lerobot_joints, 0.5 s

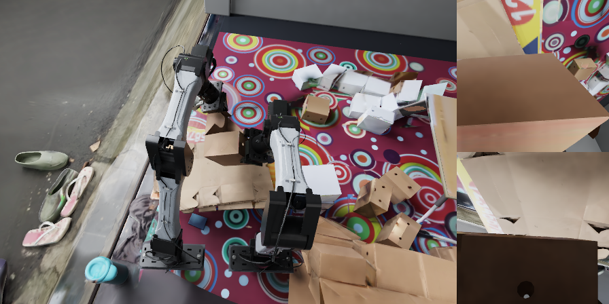R joints -3 86 74 -65 -30 87, 308 -78 374, 23 49 -84, -97 1 -26, 68. L joints -10 128 142 -88 27 -96, 448 -12 424, 17 -48 -86, 97 -8 23, 0. Camera -116 -26 1067, 52 0 -85, 2 -100 2
{"right_j1.pos": -3.2, "right_j2.pos": 85.7, "right_j3.pos": 73.8, "right_j4.pos": -64.6, "right_j5.pos": -30.4, "right_j6.pos": 86.7, "right_grip.pos": 74, "left_j1.pos": -10.1, "left_j2.pos": 128.2, "left_j3.pos": 142.4, "left_j4.pos": -88.0, "left_j5.pos": 26.5, "left_j6.pos": -95.7, "left_grip.pos": 0}

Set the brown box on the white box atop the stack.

{"right_j1.pos": -3.4, "right_j2.pos": 85.7, "right_j3.pos": 73.8, "right_j4.pos": -64.6, "right_j5.pos": -30.4, "right_j6.pos": 86.7, "right_grip.pos": 71, "left_j1.pos": -13.8, "left_j2.pos": 121.8, "left_j3.pos": 143.2, "left_j4.pos": -93.8, "left_j5.pos": 25.6, "left_j6.pos": -99.8, "left_grip.pos": 0}
